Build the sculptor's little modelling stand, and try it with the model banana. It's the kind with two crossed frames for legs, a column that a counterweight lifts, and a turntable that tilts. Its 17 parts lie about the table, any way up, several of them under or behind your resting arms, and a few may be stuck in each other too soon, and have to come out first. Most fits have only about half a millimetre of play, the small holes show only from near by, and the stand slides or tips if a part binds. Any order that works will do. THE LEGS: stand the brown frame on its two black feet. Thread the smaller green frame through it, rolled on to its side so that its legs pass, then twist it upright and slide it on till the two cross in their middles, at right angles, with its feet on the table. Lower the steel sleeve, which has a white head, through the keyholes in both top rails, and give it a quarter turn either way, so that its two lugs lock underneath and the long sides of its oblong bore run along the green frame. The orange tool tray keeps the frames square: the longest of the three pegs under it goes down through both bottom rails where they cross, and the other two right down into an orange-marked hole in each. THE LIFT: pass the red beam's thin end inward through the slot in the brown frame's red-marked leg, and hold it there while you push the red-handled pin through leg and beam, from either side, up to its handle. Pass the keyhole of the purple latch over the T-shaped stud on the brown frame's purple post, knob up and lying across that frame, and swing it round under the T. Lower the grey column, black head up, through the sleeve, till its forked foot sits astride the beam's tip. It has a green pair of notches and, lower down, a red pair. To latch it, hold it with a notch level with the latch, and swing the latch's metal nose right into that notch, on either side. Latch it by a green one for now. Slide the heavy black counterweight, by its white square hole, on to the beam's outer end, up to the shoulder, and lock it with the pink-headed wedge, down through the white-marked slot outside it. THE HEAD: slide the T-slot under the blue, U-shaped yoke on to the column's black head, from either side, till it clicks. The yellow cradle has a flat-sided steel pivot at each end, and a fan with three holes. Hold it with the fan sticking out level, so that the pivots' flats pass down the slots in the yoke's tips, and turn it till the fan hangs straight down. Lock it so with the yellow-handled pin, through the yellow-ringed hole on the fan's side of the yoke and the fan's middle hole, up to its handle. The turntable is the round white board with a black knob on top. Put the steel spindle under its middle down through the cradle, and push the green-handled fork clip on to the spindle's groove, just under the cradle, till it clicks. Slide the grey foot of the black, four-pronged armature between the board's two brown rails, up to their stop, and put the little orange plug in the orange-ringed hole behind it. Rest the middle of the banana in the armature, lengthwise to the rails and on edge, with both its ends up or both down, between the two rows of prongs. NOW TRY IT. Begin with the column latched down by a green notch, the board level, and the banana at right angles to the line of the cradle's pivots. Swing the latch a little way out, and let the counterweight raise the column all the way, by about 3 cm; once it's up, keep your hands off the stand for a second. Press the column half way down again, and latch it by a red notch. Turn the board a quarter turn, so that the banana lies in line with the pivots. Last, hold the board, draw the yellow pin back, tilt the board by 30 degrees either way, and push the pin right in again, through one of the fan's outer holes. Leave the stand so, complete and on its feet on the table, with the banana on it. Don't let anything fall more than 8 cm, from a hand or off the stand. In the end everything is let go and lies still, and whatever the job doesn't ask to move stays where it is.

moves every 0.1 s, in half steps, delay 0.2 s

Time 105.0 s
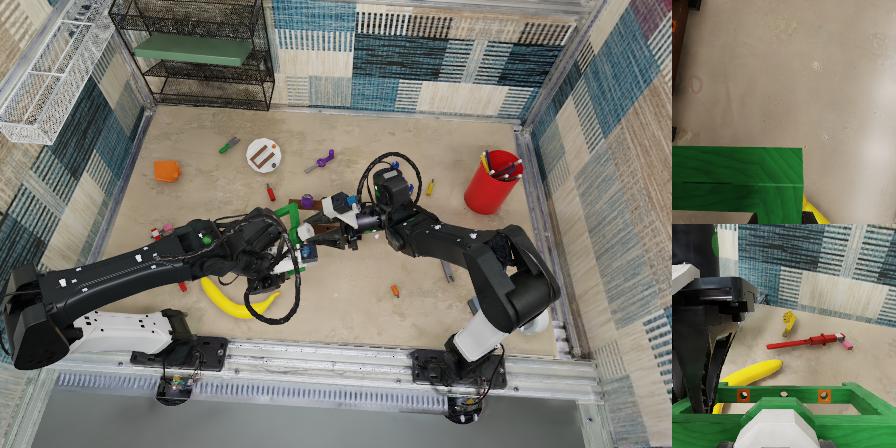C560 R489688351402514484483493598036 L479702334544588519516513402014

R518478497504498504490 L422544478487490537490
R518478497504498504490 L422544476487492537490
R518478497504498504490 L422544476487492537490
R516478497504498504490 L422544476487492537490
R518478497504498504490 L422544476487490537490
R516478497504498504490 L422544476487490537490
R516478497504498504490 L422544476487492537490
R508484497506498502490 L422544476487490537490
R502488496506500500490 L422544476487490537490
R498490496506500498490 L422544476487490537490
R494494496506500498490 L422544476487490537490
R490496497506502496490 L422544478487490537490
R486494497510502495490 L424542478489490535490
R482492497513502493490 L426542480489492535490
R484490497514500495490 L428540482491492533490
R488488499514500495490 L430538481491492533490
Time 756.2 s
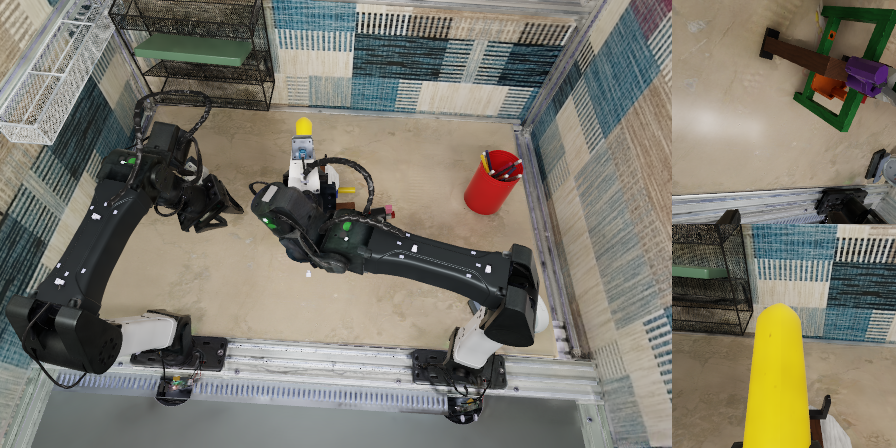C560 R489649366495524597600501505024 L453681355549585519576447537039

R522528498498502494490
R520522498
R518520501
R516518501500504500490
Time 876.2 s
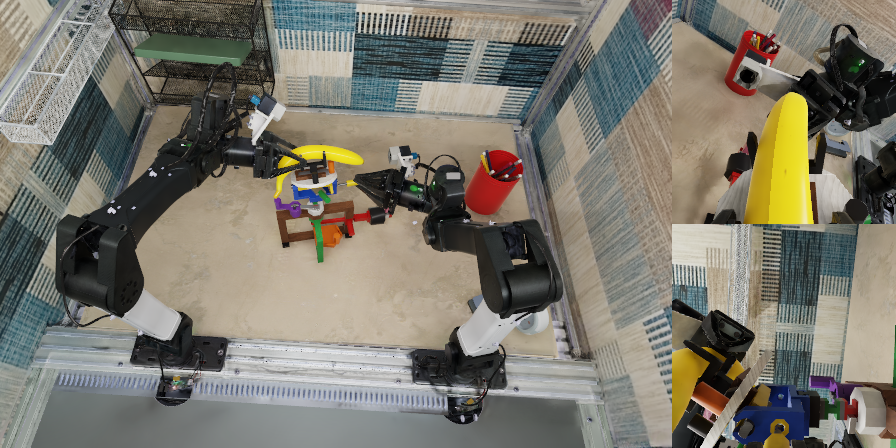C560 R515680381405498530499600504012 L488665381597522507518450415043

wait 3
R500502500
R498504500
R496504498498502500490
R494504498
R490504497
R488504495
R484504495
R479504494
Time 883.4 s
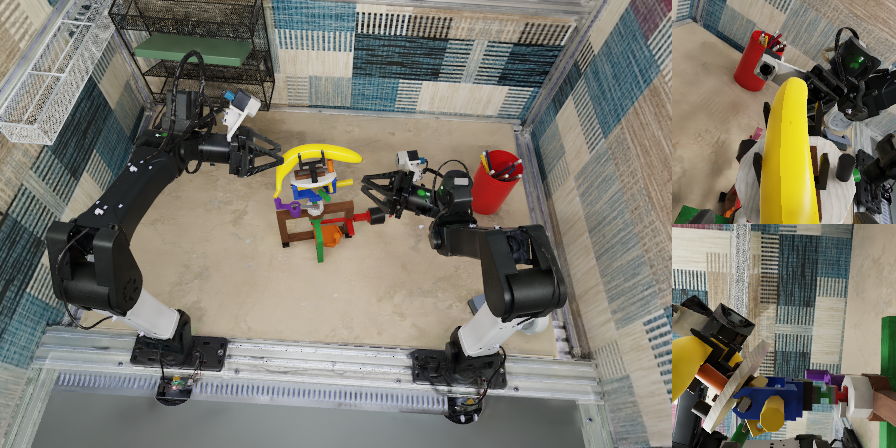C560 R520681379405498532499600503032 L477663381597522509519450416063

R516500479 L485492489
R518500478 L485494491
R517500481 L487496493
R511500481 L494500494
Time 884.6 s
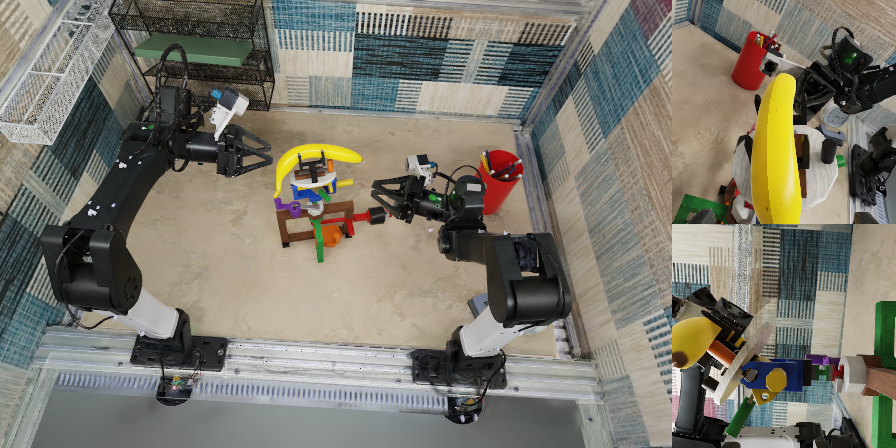C560 R524681376405498531499600503032 L472660379597522508518451415063

L500506502
hold
hold
hold
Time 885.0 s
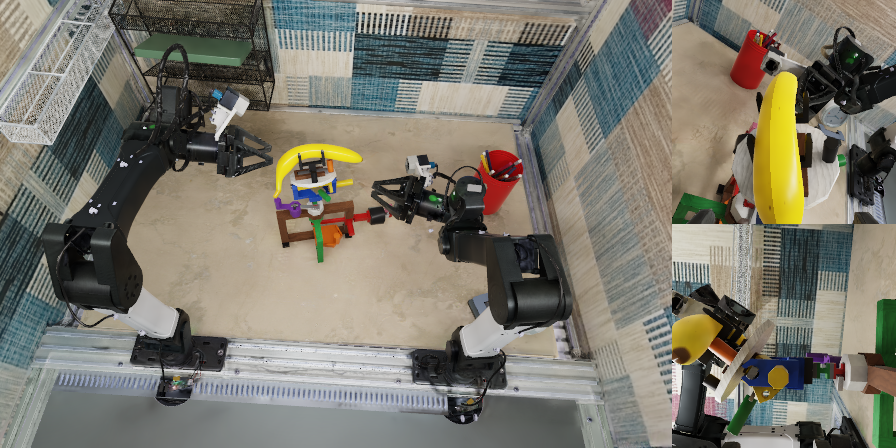C560 R525681375405498531499600504032 L472661380597522507518450415063

L487492485508492505500
L474484470517482511500
L470488450526476518500
L471488442536472521500
L478508448538470523467
L481532459536468525467
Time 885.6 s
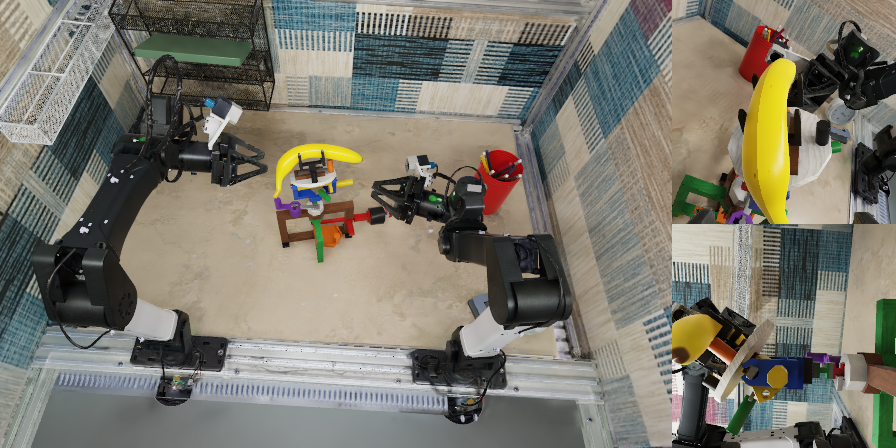C560 R525681375405498531499600503032 L469661374596525514525453415063

L484550475536464523482
L485554485538464521500
L484554499539462517500
L485548511541460513500
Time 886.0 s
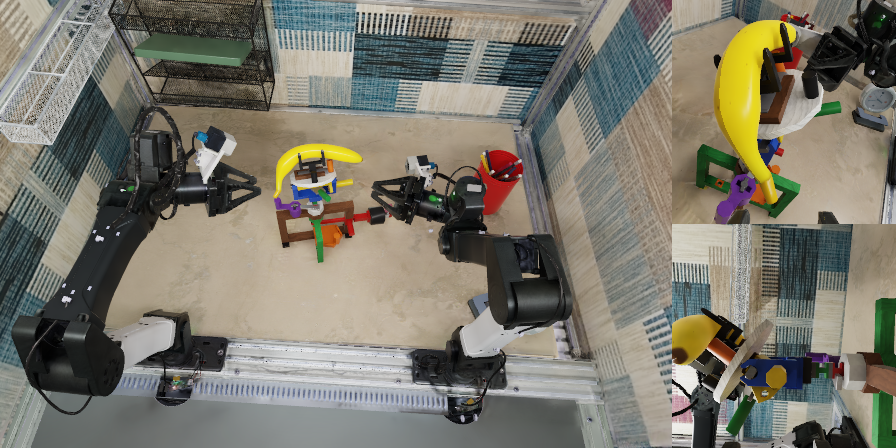C560 R525681375405498531499600503032 L466667363590532530540469414030

L486546525541460509500
L489540533541462505500
L487512537536468501500
L491500541534470499500
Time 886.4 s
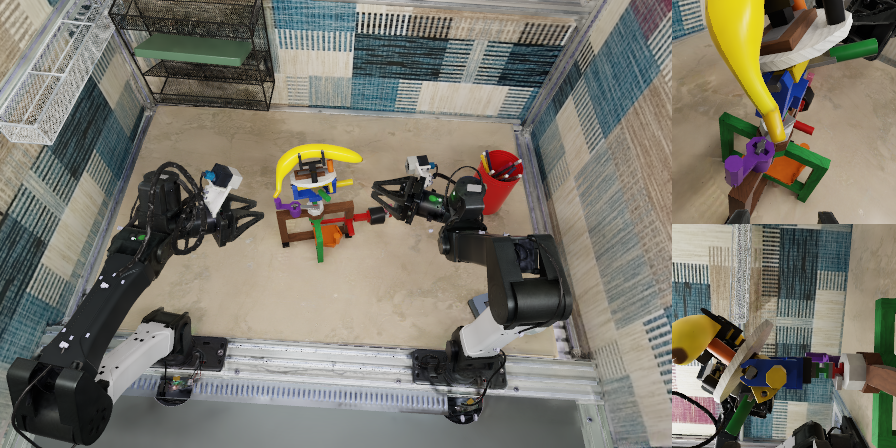C560 R525681375405498531499600503032 L465681359583534545553482417030

L495490541534474497500
L499496534530476498500
L496490528526480496500
L496482528524482496500
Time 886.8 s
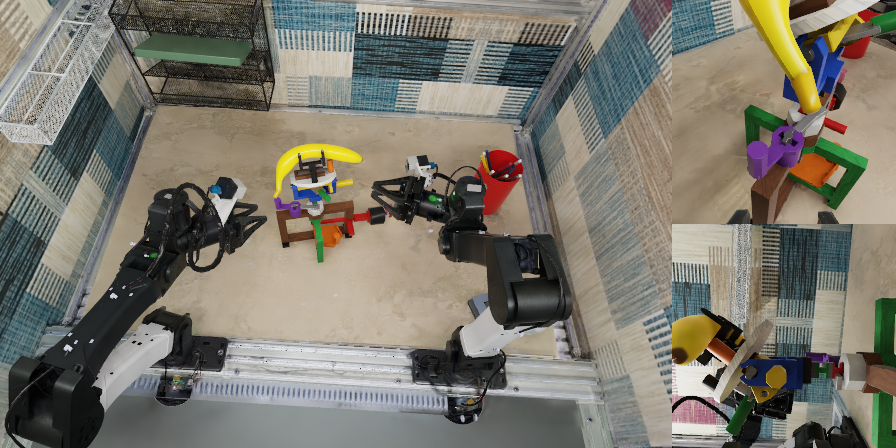C560 R525681375405498531499600503032 L465688362577531556561489421030

L498482528522484496500
L500486526518486497500
L502492524516488497500
L500490524516488497500
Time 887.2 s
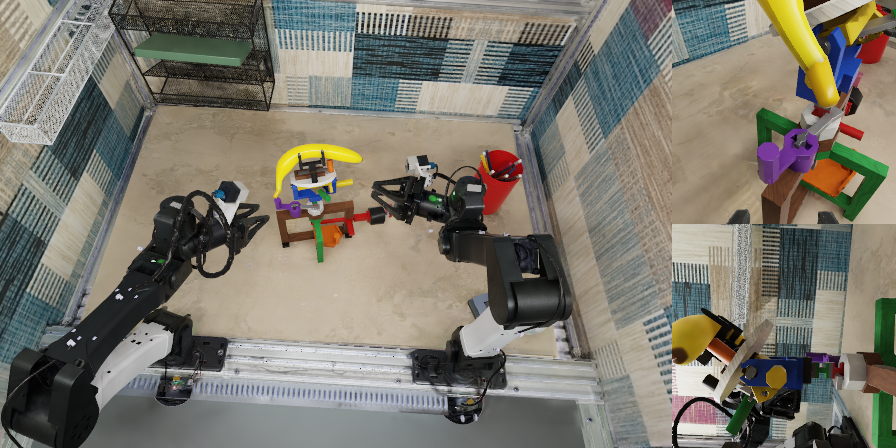C560 R525681375405498531499600503032 L466690364575528561564493424030

L502490522518488497500
L499486518518488497500
L499480516516490497500
L497476514516490497500
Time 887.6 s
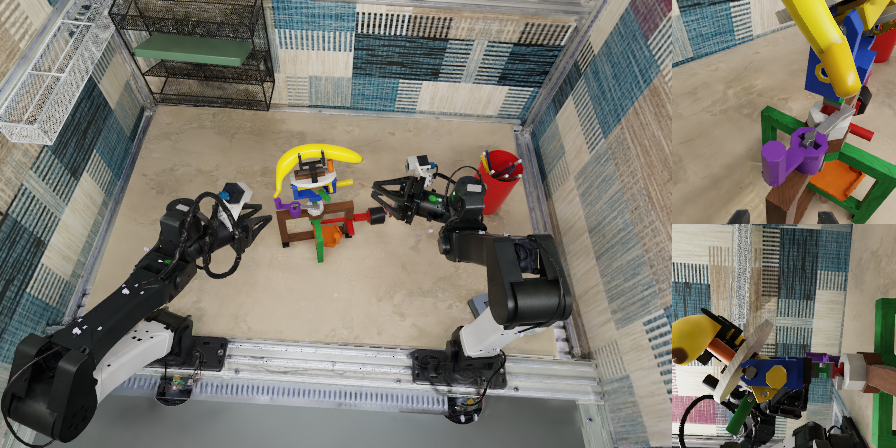C560 R525681375405498531499600503032 L467693366573527562566494425030

L495476514514492497500
L497478510512492497500
L497480510512492497500
L497484508510494497500
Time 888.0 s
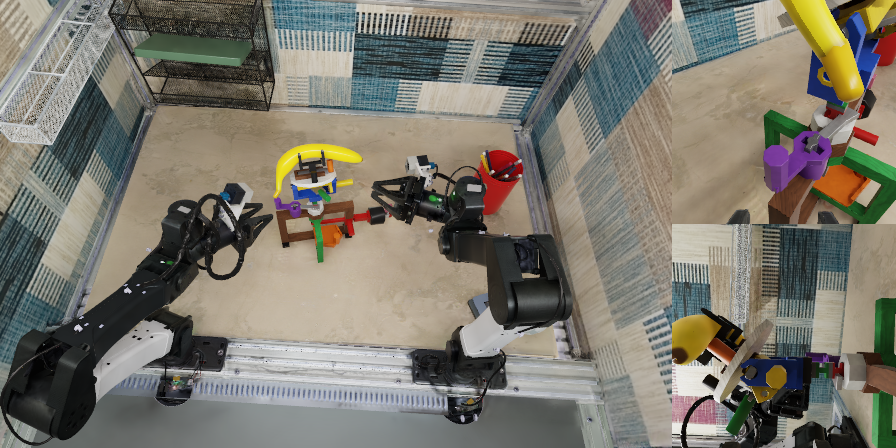C560 R525681375405498531499600503032 L467693367572526564567496426030

L496488504506496500500
L496492502
L498494500
hold
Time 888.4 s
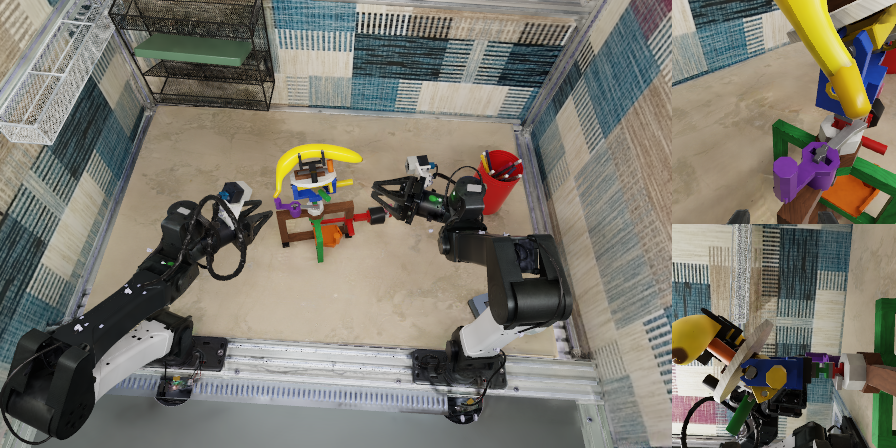C560 R525681375405498531499600503032 L467691368571523567569498428030

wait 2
L513502509
L522506518
L528506524
L524496528
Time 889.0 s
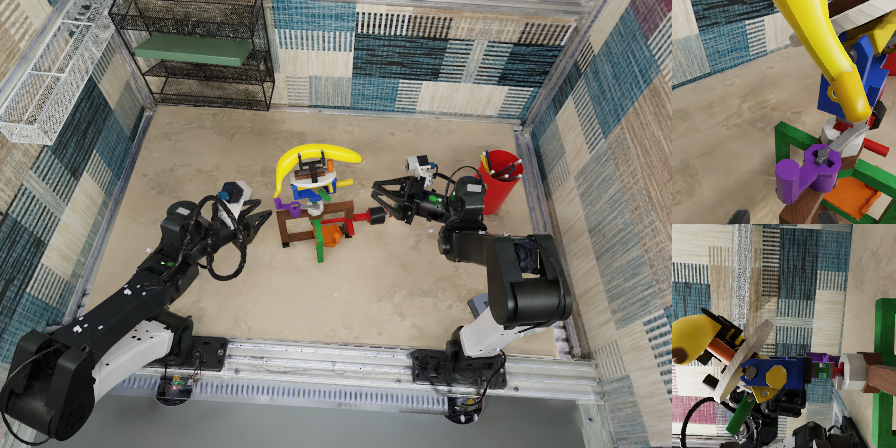C560 R525681375405498531499600503032 L467691368571523567569498428030

L518484527506498496500
L516472525509498493500
L516474523507498493500
L516480521506500496500
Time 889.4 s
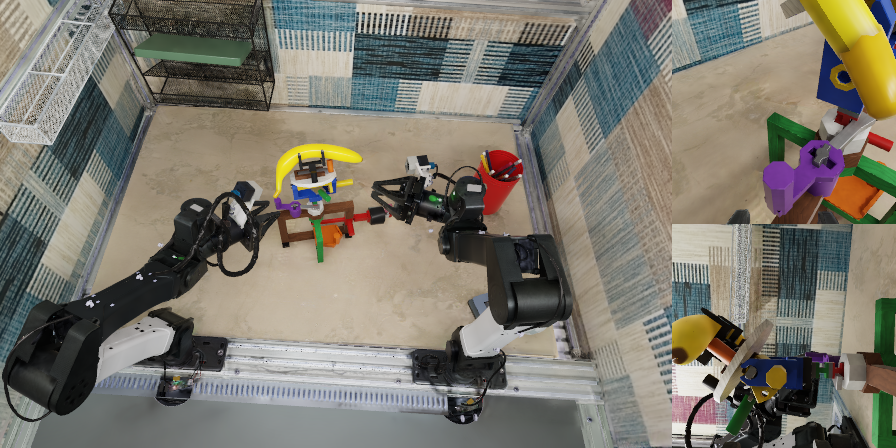C560 R525681375405498531499600503032 L470695370571526566569497427030

L516484523506500496500
L516486521506498496500
L513486517506498498500
L509482511506500498500
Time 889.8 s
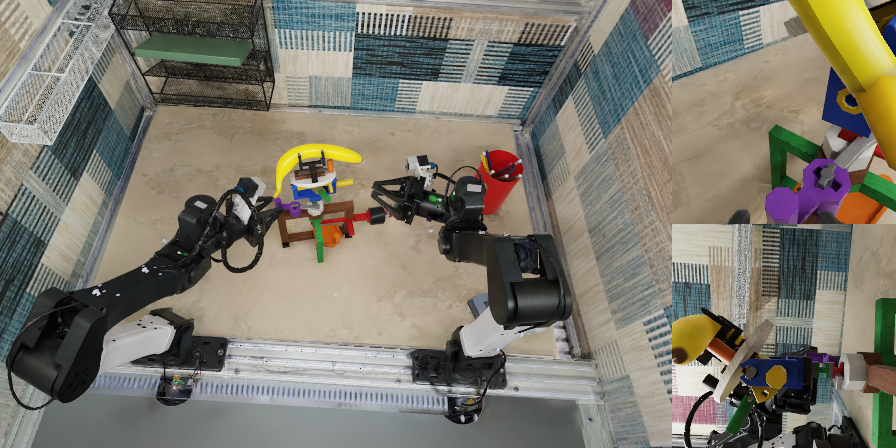C560 R525681375405498531499600503032 L472695372571525566569497427030

L505480512506498496500
L503482510
L503486510
L505488508
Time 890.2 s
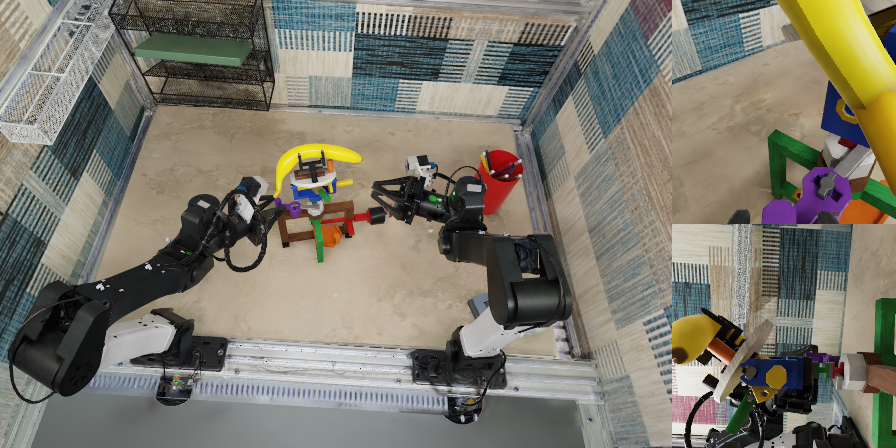C560 R525681375405498531499600503032 L473694373571524567569498428030

L505490508
L502492506
L502496502
hold
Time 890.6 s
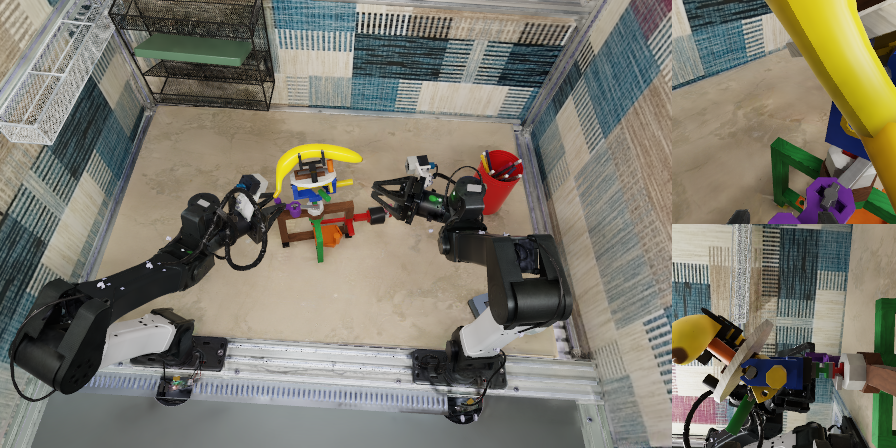C560 R525681375405498531499600503032 L473693374571522567569498428030

hold
hold
L500502500498502502470
L500502500498502502470
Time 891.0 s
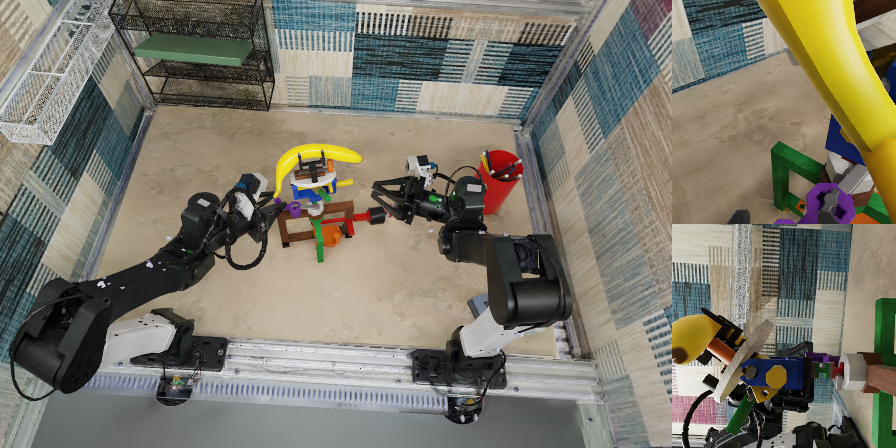C560 R525681375405498531499600503032 L474693374571522567569498428030

L500502500498502502488
L500502498498502502488
L502502498500502500488
L502502498
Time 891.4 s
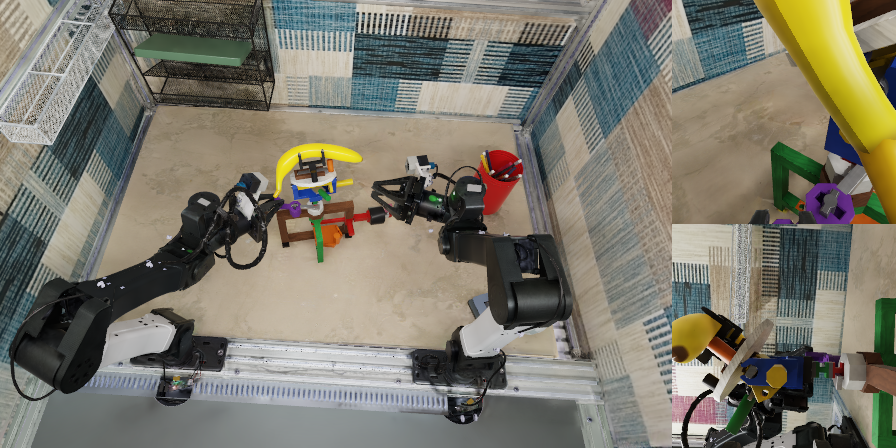C560 R525681375405498531499600503032 L474692374571522567569498428013

L502502496
L502502496
L502502496
hold
hold
L502502498
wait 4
L500502498
L500502498
L500502498500500504490
L502500496502500506490
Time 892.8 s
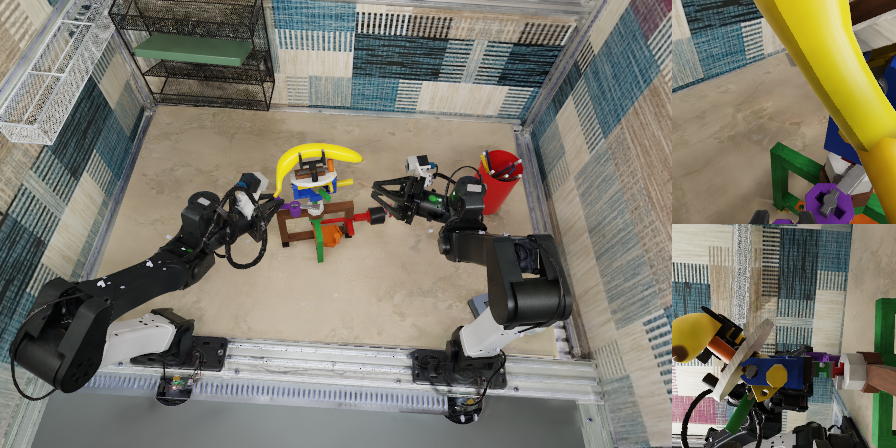C560 R525681375405498531499600503032 L474692374571522567569498428013

L500498498502496506490
L498498498502494504490
L498498498500490504490
L498500498500488502490
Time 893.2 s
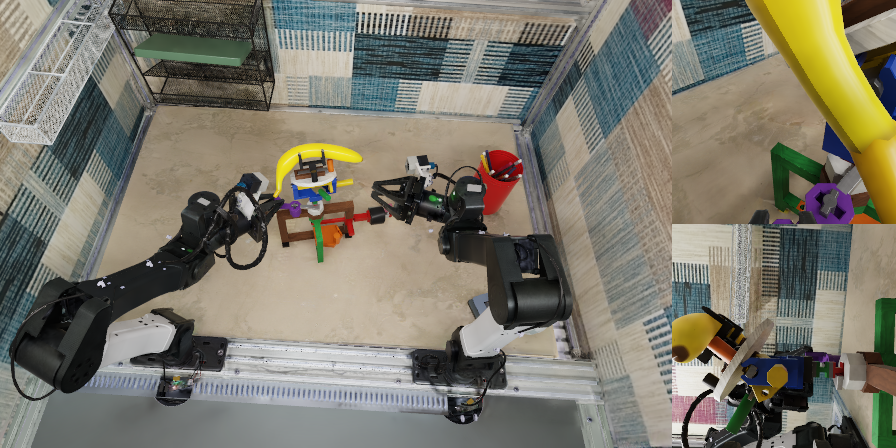C560 R525681375405498531499600503032 L474692374571522567569499427013

L496500498498486502490
L494502498498484502490
L492502499498486500490
L492504501496490500490
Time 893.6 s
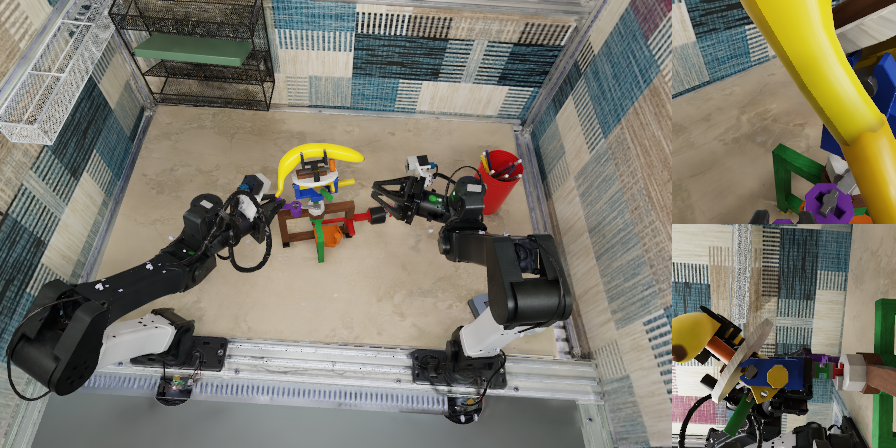C560 R525681375405498531499600503032 L474692374569522569571501429013

L492504503496492500490
L494502502496492500490
L494502502496492500490
L494502502498494500490
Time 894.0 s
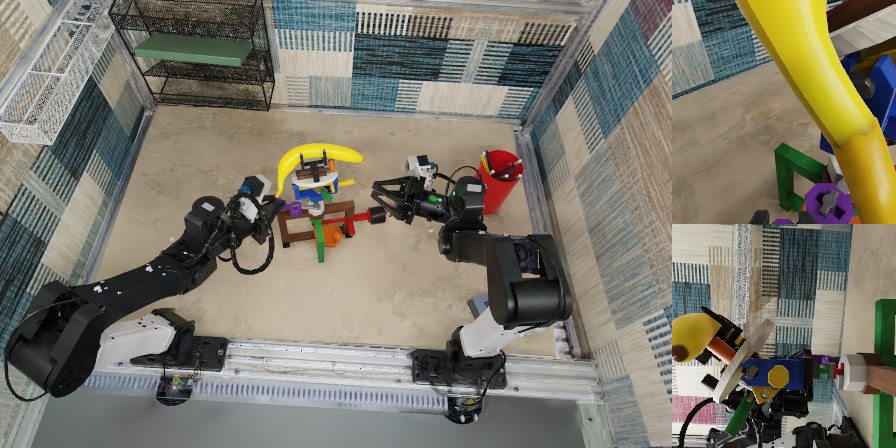C560 R525681375405498531499600503032 L474692374567522571572502431013

L494502502
L494500504
L494500502
L496500502
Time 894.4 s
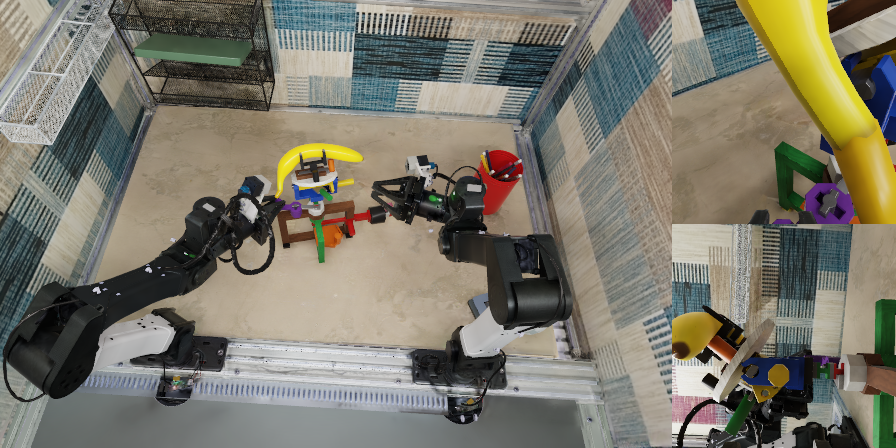C560 R525681375405498531499600503032 L474692373566522571573501432013

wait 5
L498500500500498500516
L500500500500500500516
L498500500500500500513
hold
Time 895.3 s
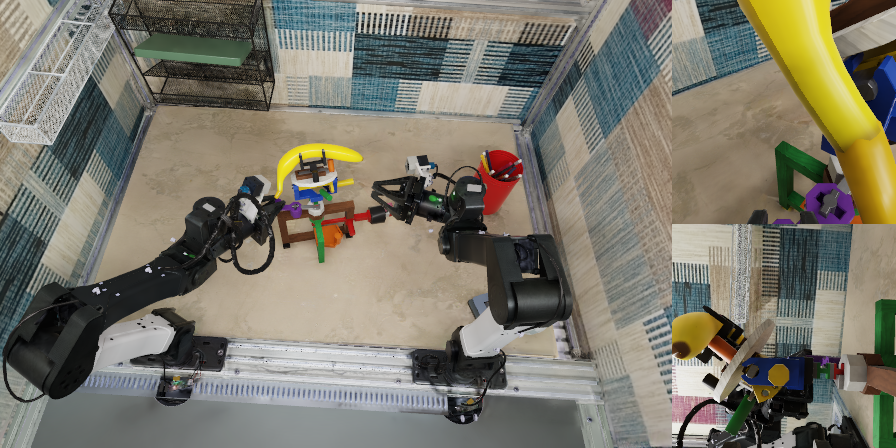C560 R525681375405498531499600503032 L474692373566523572574501432021

L504500496
L504500496
L493498489
L484494481
L476492470
L471496468
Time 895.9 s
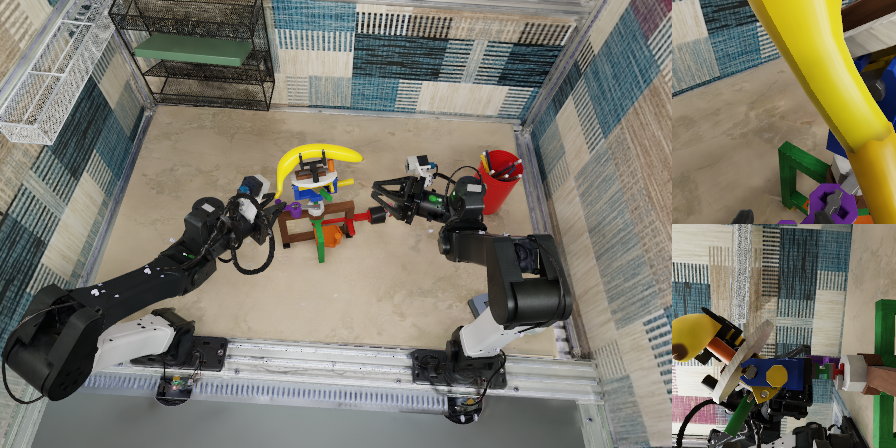C560 R525681375405498531499600503032 L473691373565522572574501433027

L474506470494504502500
L478516472492504505500
L484520475492504505500
L486520479492504505500
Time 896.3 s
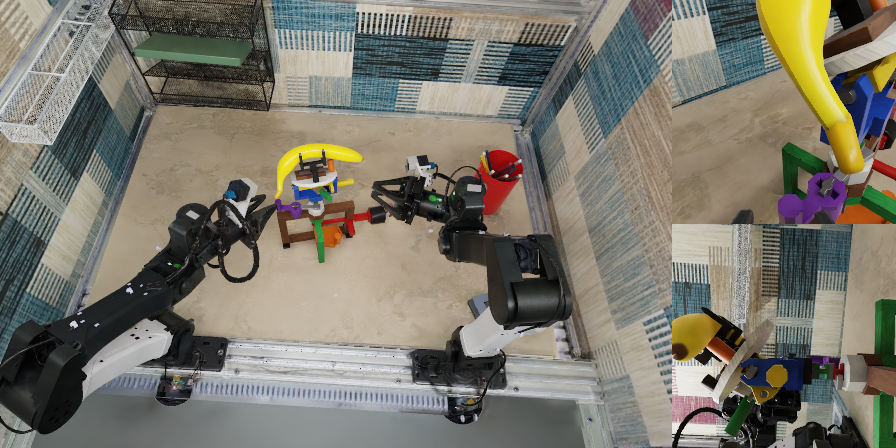C560 R525681375405498531499600503032 L469687369565518573575501433027

L488518481492504505500
L489514483494504504500
L489514483494504504500
L489514485496504504500
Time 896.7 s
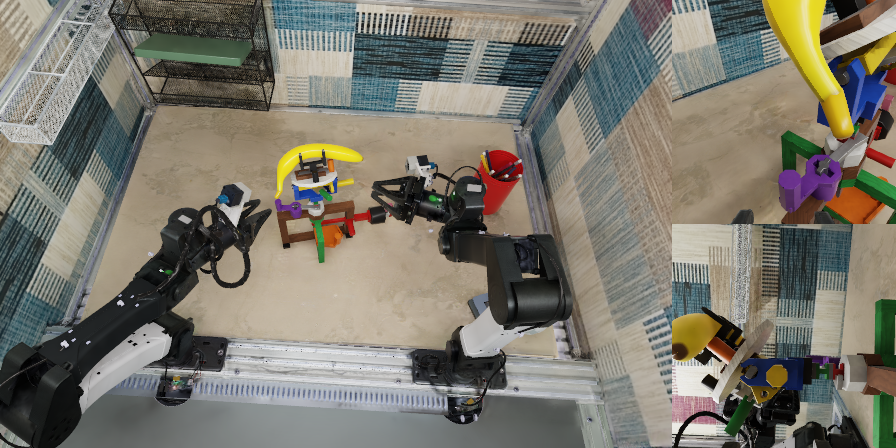C560 R525681375405498531499600503032 L466687366565520573574500433027

L493516489494504504500
L499516492496504504500
L502516496496504504500
L502512498
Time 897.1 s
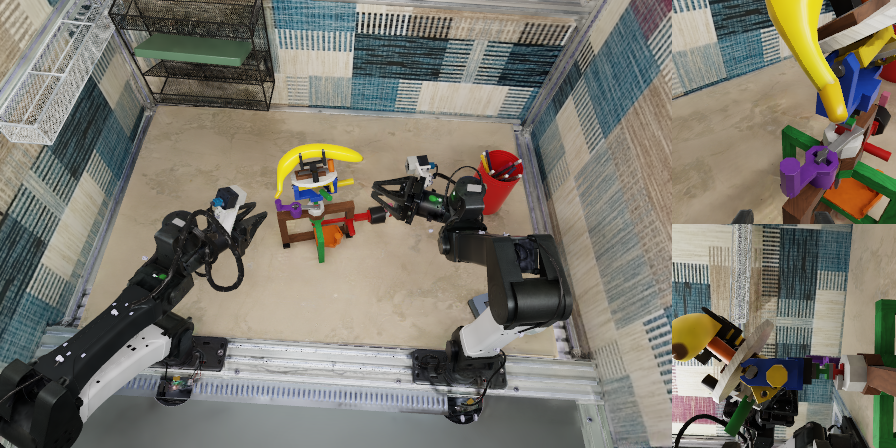C560 R525681375405498531499600503032 L465687364566520573574500433027

L502510498
L502510498
L502510498
L500508500
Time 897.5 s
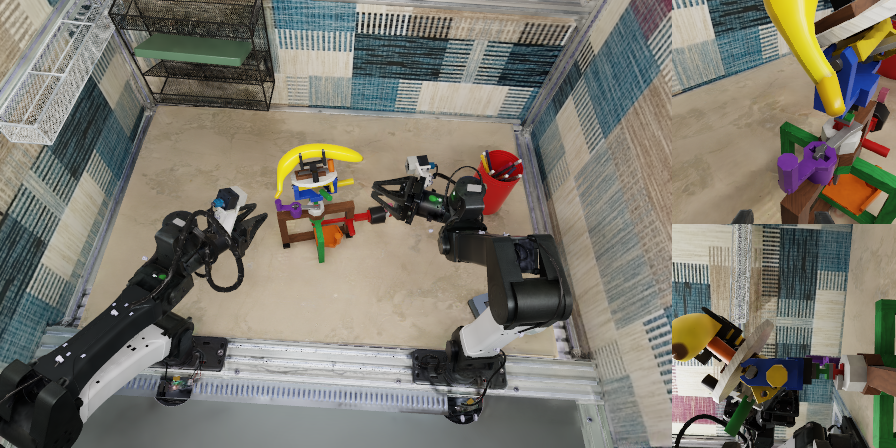C560 R525681375405498531499600503032 L465688364566521572574501432027

hold
hold
hold
hold
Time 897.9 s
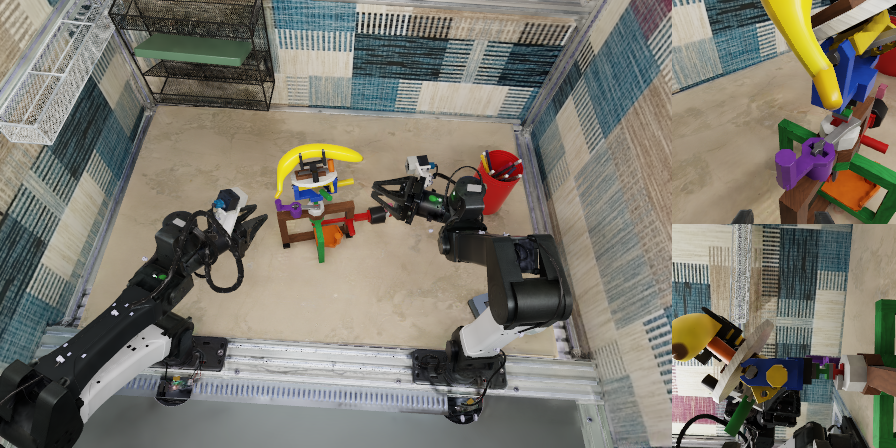C560 R525681375405498531499600503032 L465688363566522572573501432027

hold
hold
hold
hold
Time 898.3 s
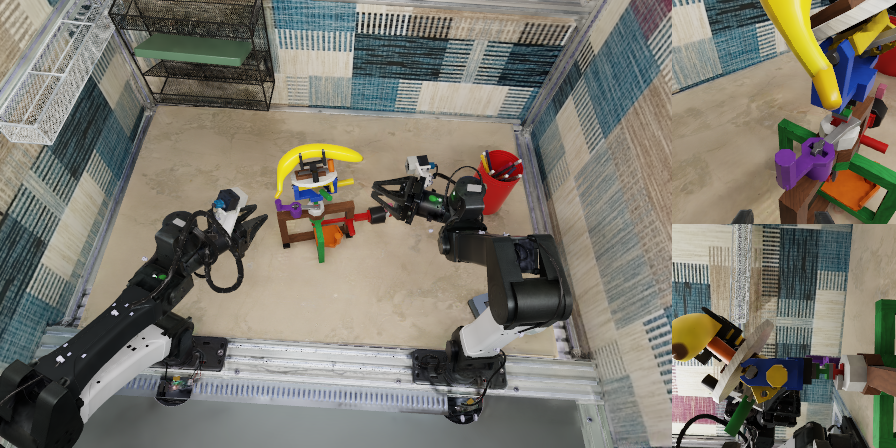C560 R525681375405498531499600503032 L465688363567522571573501432027

hold
hold
hold
hold
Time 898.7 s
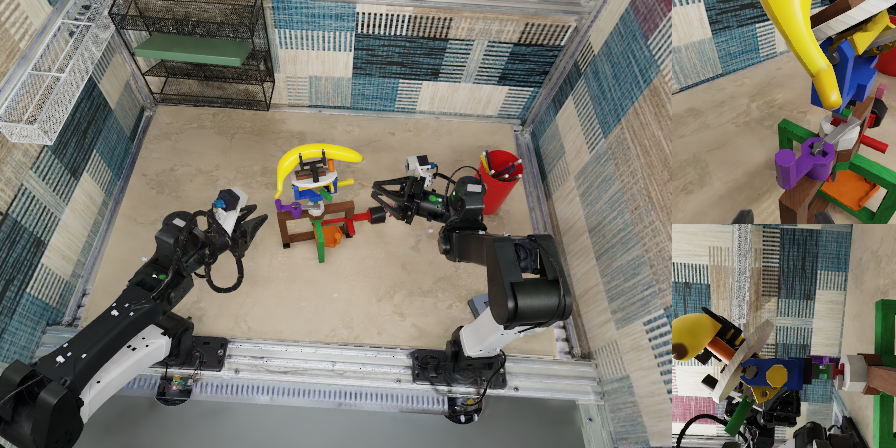C560 R525681375405498531499600503032 L465688363567522571573501432027

hold
hold
hold
hold
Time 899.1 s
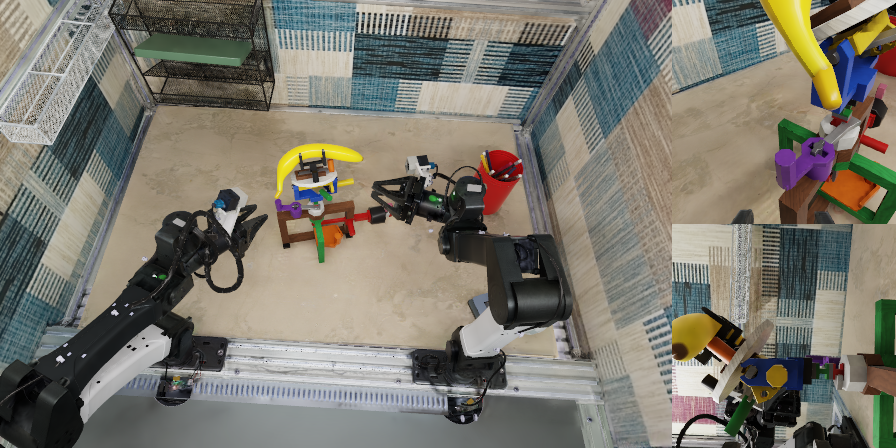C560 R525681375405498531499600503032 L465688363567522571573501432027

done
